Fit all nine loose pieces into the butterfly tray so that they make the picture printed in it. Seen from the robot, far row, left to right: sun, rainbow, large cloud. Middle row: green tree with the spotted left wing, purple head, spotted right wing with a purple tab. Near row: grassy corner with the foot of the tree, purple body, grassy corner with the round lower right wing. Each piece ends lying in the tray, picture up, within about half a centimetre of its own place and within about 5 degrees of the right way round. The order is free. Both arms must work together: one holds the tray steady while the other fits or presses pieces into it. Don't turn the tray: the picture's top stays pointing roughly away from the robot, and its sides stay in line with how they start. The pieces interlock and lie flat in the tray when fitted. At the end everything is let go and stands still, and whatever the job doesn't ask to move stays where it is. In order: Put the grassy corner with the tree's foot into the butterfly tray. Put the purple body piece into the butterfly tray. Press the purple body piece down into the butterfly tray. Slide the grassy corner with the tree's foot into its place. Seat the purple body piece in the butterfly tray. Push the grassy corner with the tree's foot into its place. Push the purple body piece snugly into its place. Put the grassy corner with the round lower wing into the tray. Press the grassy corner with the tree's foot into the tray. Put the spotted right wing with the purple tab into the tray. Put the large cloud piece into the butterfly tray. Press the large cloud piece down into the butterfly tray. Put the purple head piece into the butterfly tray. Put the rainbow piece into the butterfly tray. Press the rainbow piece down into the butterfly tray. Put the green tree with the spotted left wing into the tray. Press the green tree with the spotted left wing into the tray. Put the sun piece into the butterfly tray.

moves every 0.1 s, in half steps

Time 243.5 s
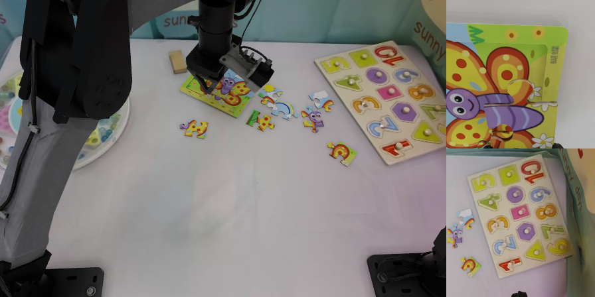C560 R600557335500588547600499501000 L502624358498600502451501413039

L488508519501516498500
L492512514499510497500
L492516510
L493518508
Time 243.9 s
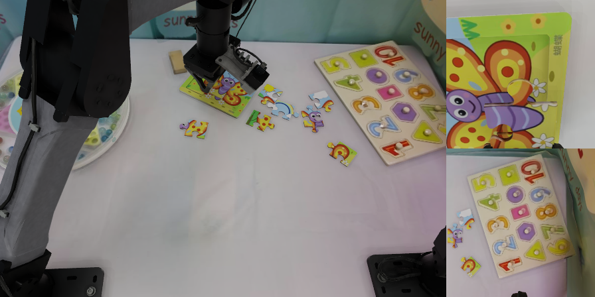C560 R600557335500588547600499501000 L501626359498600503445501416039

L491520507
L493518508
L493512506
L495504507
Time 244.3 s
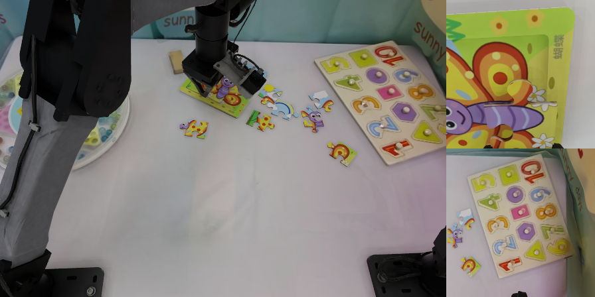C560 R600557335500588547600499501000 L500629359498600502445501417039

L497500507
L497498507
L496498505
L496498505
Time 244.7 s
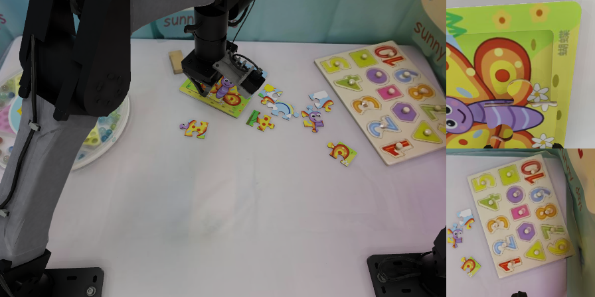C560 R600557335500588547600499501000 L500630360498600502445501416039

L499496502
L504494502
L507494499
L507494499
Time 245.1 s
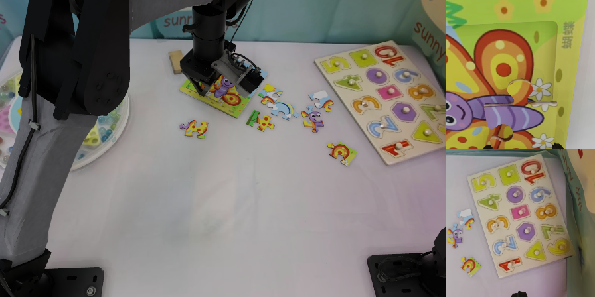C560 R600557335500588547600499501000 L499630360498600502446501416039

L505494498
L503494497
L502496496
L500498496
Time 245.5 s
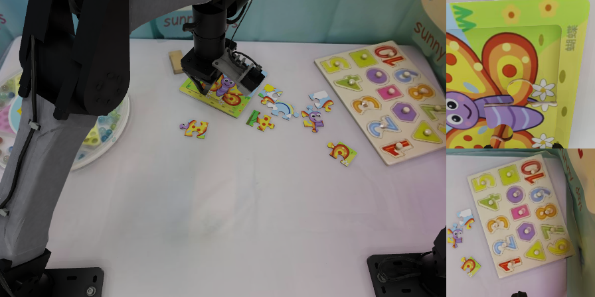C560 R600557335500588547600499501000 L500629361500600502446502416039

L500498496
L500498496
L499498497
hold
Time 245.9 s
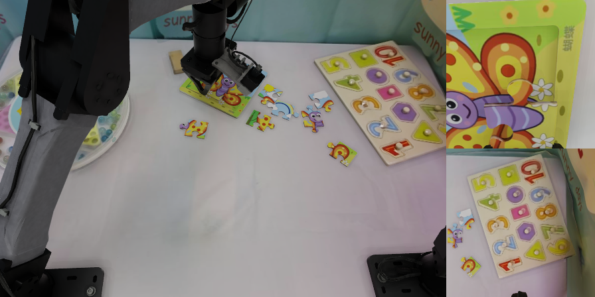C560 R600557335500588547600499501000 L500629360500600502446501416039

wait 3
L500508500
L498514504
L498516504
L498516504
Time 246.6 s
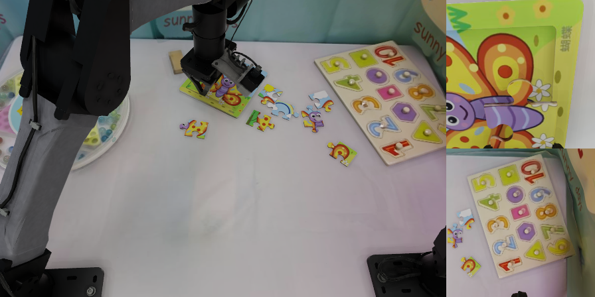C560 R600557335500588547600499501000 L500629360499600501446501416039

L498512504
L498510504
L500510504
L498510504
L498510504
L498510504
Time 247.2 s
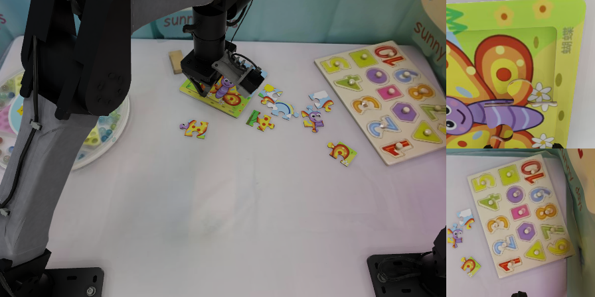C560 R600557335500588547600499501000 L500630360499600501446500416039

L498506504
L500502504
hold
hold
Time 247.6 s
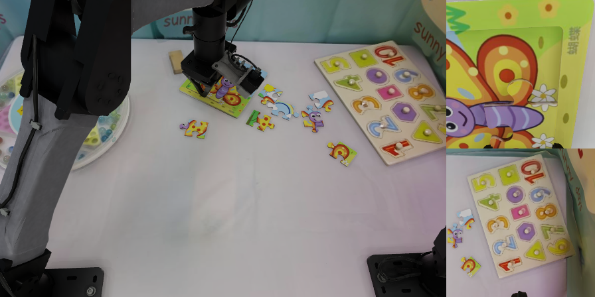C560 R600557335500588547600499501000 L500631361500600502446501416039

hold
hold
hold
L498498499
L497498501
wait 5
L500498500500500500514
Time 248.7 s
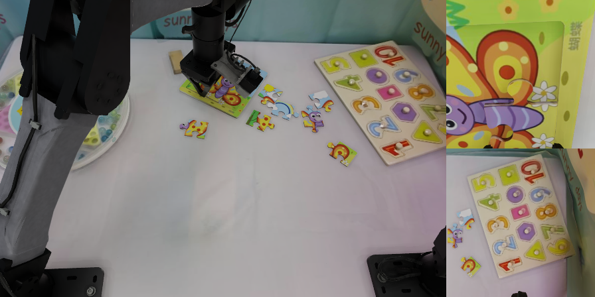C560 R600557335500588547600499501000 L499631361500600502446501416042

L500498500500500500505
hold
hold
hold
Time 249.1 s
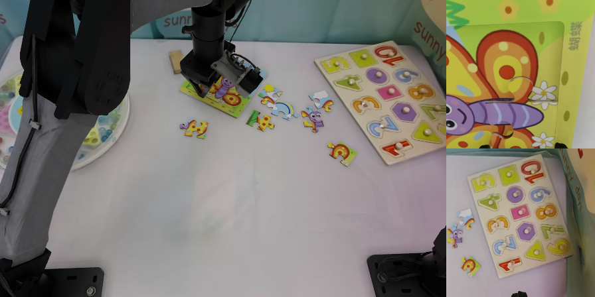C560 R600557335500588547600499501000 L499631361499600502446501416045

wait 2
L500480500
L500464500
L515464491
L528472479
L526486474497500501460
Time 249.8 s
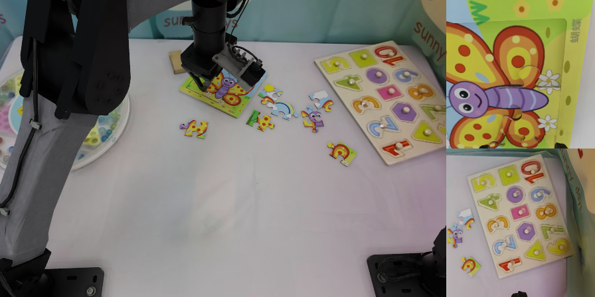C560 R600557335500588547600499501000 L500627362500600503446503416034

L520492478497500501460
L516492483497498501478
L512492487
L511492489
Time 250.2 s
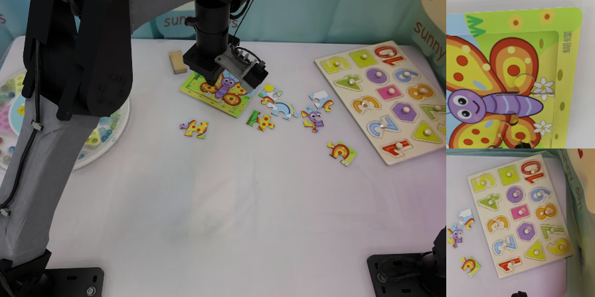C560 R600557335500588547600499501000 L501626360500600502446502416000

L511494489
L509508489
L507522492
L504530495
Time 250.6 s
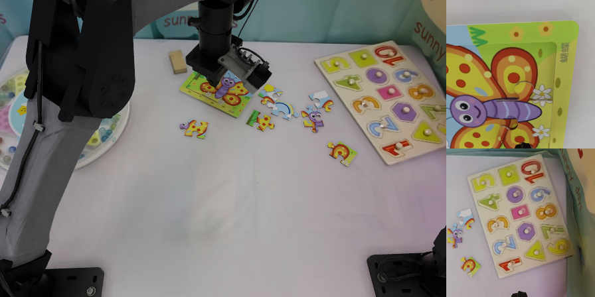C560 R600557335500588547600499501000 L502626359499600502446501416000

L501540498
L502540501
L506536507
L506528507
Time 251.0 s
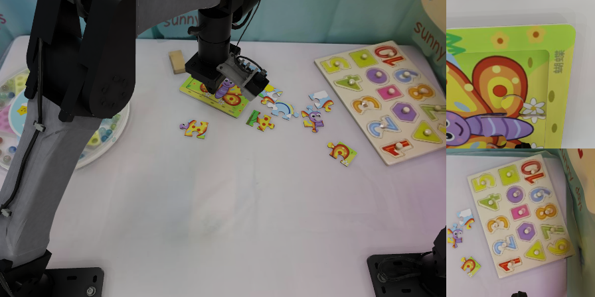C560 R600557335500588547600499501000 L502630358498600500446499416000

L507520509
L506502507
L506488507
L502466512
L497444514
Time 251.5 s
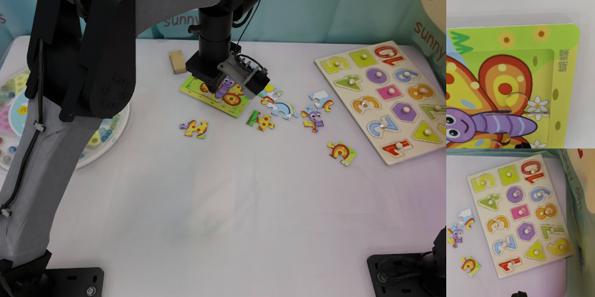C560 R600557335500588547600499501000 L502628359499600501447501416000

L489442515
L477454508
L477478499495502502500
L477492499494502504500
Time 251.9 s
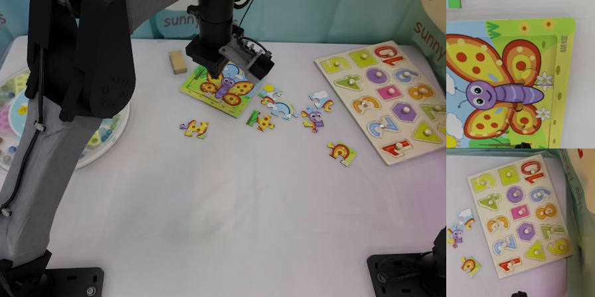C560 R600557335500588547600499501000 L503621360500600503447503415000

L482500501
L486502503
L487502505
L487500505
